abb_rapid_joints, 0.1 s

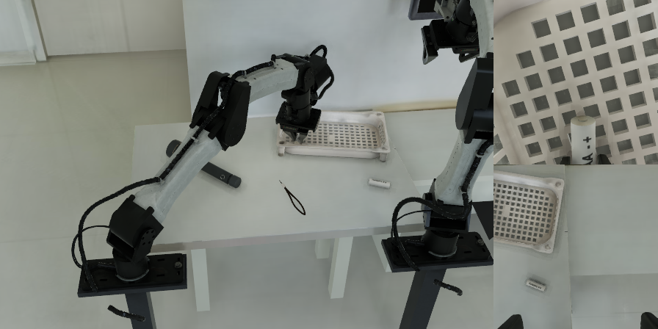R joints -13 76 97 -84 -5 -12, 268 -360 312, 46 -2 -89, -2 -100 1, 75. L joints -46 156 145 -64 -6 -20, 412 -91 20, 26 -11 -96, -43 -90 -1, 17. Camera -741 151 876, 77 -7 -63, -9 -100 0
T_ROB_R: MoveAbsJ [-13.5,75.8,96.6,-84.0,-5.1,-11.7], vmax, fine, tool0;
T_ROB_R: g_MoveTo 74.9;
T_ROB_L: MoveAbsJ [-46.2,155.8,145.2,-64.5,-6.4,-19.8], vmax, fine, tool0;
T_ROB_L: g_MoveTo 17.0;

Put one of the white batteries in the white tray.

T_ROB_R: MoveAbsJ [-13.1,72.1,85.2,-79.0,-8.5,-21.3], vmax, fine, tool0;
T_ROB_R: g_MoveTo 36.9;
T_ROB_L: MoveAbsJ [-46.2,153.9,145.1,-65.0,-6.2,-19.8], vmax, fine, tool0;
T_ROB_L: g_MoveTo 36.6;
